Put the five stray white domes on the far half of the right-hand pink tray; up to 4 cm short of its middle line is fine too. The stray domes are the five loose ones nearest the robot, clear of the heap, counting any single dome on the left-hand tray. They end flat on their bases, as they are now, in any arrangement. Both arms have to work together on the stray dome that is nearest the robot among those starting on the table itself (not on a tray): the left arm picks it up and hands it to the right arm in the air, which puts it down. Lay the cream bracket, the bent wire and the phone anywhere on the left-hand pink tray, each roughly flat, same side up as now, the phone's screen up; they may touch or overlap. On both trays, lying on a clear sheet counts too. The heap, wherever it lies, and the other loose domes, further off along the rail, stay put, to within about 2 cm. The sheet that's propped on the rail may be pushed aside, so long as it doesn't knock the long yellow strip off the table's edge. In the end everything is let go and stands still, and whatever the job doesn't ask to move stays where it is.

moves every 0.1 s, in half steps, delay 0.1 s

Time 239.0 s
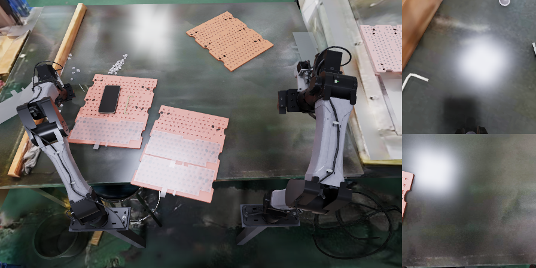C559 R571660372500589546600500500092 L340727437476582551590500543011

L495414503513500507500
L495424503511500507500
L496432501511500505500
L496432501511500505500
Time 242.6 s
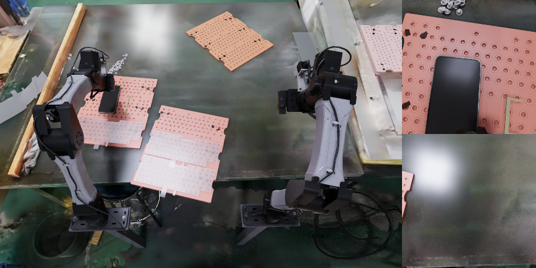C559 R571660372500589546600500500092 L399703434497580560600500505011

L577496485493518503500
L562496488495516503500
L563494484495516503500
L564488482497516503500
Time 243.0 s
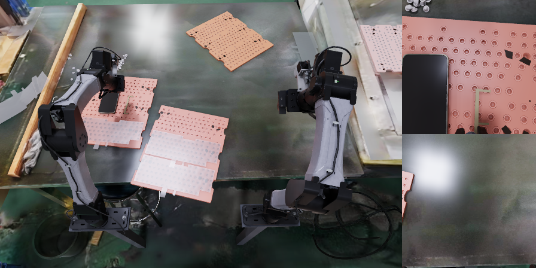C559 R571660372500589546600500500092 L410703432502581558600500496011

L577486479499518504500
L561488483499516504500
L563496475499516504500
L559506466495516503500
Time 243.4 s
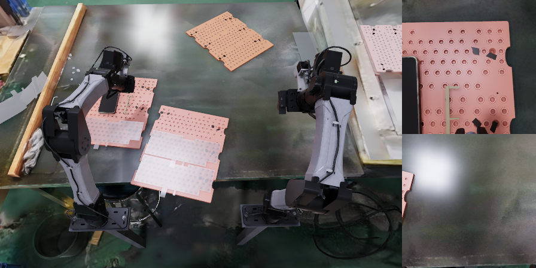C559 R571660372500589546600500500092 L422700430507581558599500487011

L567512458495520503500
L555512467495516503500
L559512466497518503500
L559512464497518503500
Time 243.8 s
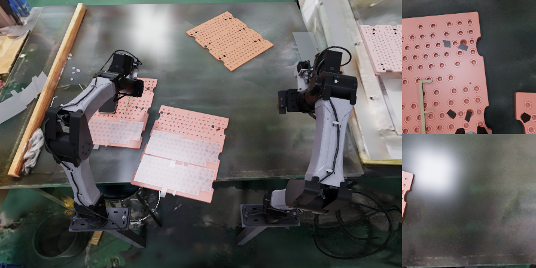C559 R571660372500589546600500500092 L432701425512582556598500479011

L569514456497520503500
L556508470499518504500
L558506470500518502500
L560508471500518502500
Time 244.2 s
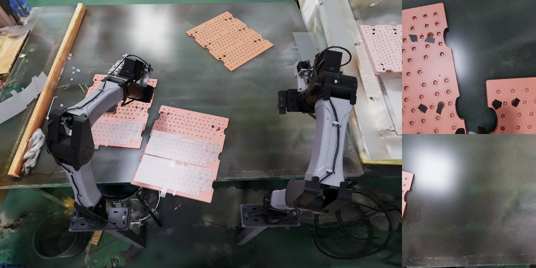C559 R571660372500589546600500500092 L443702418517583553595500470011

L571512461500520502500
L559510468500518502500
L561508469500518502500
L562506473500518502500
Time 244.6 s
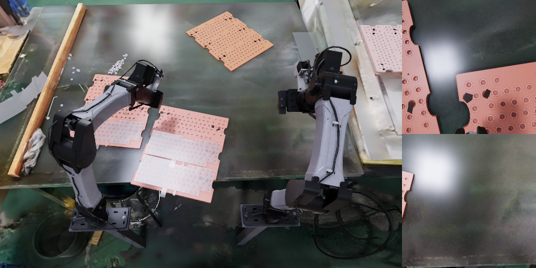C559 R571660372500589546600500500092 L454703412521584550592500461011

L572508465500520502500
L558508470500518502500
L561512469500518502500
L560516471498518502500
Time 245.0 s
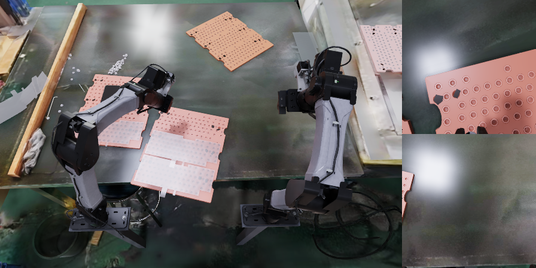C559 R571660372500589546600500500092 L464703407526584548588500452011

L572518465498522502500
L560518473498518502500
L560538481498516502500
L559558493496514501500
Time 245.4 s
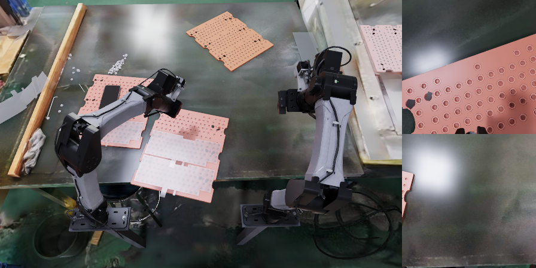C559 R571660372500589546600500500092 L473703401530584545583500444011

L547560501498510502500
L544584512495508503500
L538596521498506502500
L528586523
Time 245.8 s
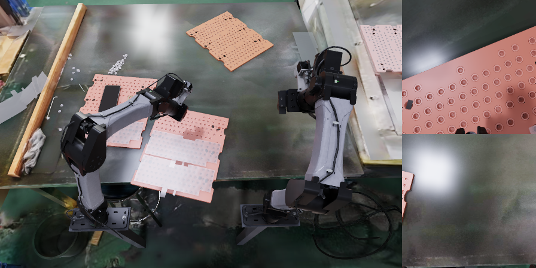C559 R571660372500589546600500500092 L479707400532584544581500441011

L524582520
L523576517
L525576516
L524582514495504503500
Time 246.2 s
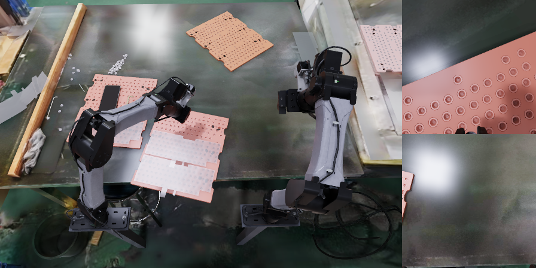C559 R571660372500589546600500500092 L482714403532584544580500441011

L521582509495504503500
L519574508495504503500
L516564510
L515556506
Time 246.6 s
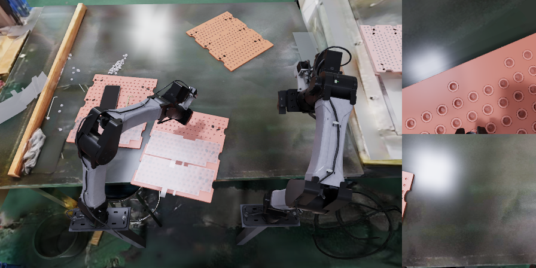C559 R571660372500589546600500500092 L483720404532584544580500440011

L515556506
L515558506
L515562506
L515562506
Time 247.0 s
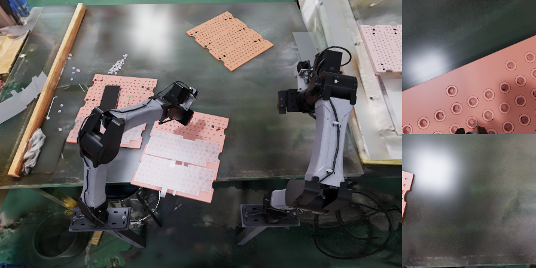C559 R571660372500589546600500500092 L484722405532584544580500440011

L513556505
L512550503
L512544503
L510544502
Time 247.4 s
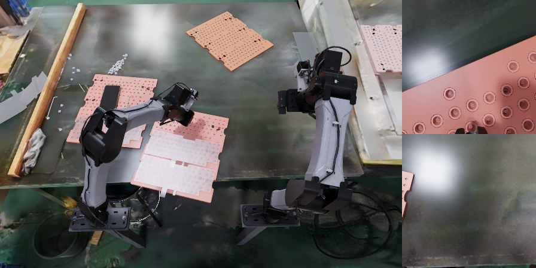C559 R571660372500589546600500500092 L484724406532584544580500440011

L510544500
L510544500
L510544500
L510544502
L510544502
L510544502
L510544502
L510544502
L508538500
L506520501
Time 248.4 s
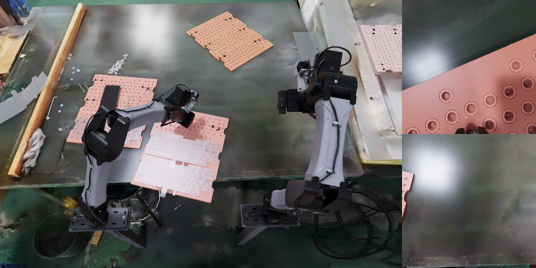C559 R571660372500589546600500500092 L485728405531585542580500440011

L507502504
L505494505
L505496503
L503496503
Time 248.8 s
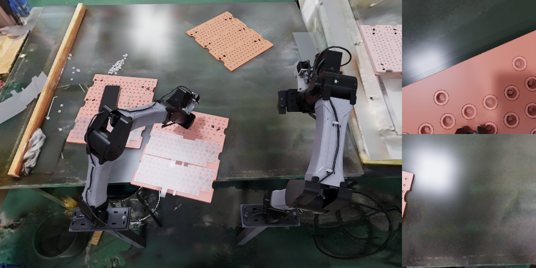C559 R571660372500589546600500500092 L485730405531585542580500440011

L503496503
L504496501
L503496503
L504496501
L503496503
L504496501
L504496501
L504496501502502498515
L503496503502502498515
L504498501502500498508
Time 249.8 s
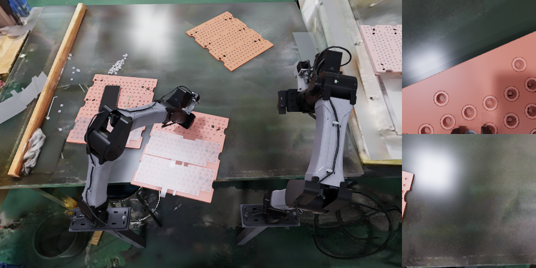C559 R571660372500589546600500500092 L485729406531585542580500440021

hold
hold
hold
hold
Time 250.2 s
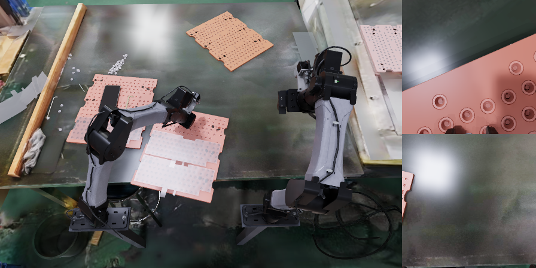C559 R571660372500589546600500500092 L486729406532585543579500439025

hold
L500466502505500497500
L501432504510500492500
L495396513517498488500
L487358520524496483500
L463356528524490483500
L440378529520486486500
